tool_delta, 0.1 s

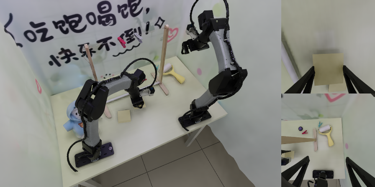R 281 576 716, -17 88 44, 94 0 35, 93. L -10 818 520, 24 97 3, 27 -3 -96, 66. Camera 878, 0 81 58, 100 0 0

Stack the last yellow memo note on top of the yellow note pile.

R500500500 L477508473502510507488
